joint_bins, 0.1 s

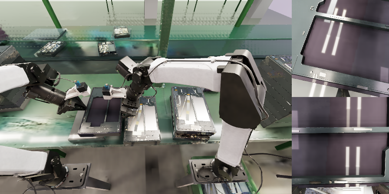R joints 50 111 88 -47 -18 -37, 245 69 107, -2 46 -89, 100 1 -2, 95. L joints 8 82 56 -64 36 85, 240 245 113, 8 -58 -81, -98 -21 5, 0. Camera -71 -17 557, 64 -3 -77, -3 -100 1

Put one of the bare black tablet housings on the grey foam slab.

131 134 135 129 129 130 255 136 132 130 124 127 137 0
